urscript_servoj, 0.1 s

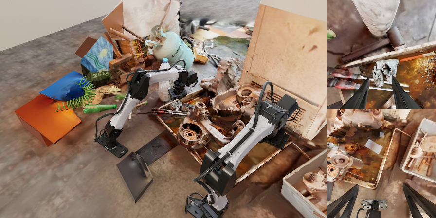R joints -13 77 98 -84 -6 -12, 273 -355 307, 48 1 -88, 2 -100 0, 92. L joints -21 129 119 -76 -20 -79, 448 205 106, 19 30 -93, 86 -51 1, 44. Camera -419 -396 969, 58 47 -67, 63 -78 0
servoj([-0.2337, 1.3367, 1.7123, -1.4644, -0.1098, -0.2161]) # right
rq_move(0) # right
servoj([-0.3606, 2.2578, 2.0785, -1.3213, -0.3479, -1.3728]) # left
rq_move(131) # left

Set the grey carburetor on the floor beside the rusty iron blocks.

servoj([-0.3521, 2.2501, 2.0969, -1.3074, -0.3531, -1.3726]) # left
rq_move(23) # left
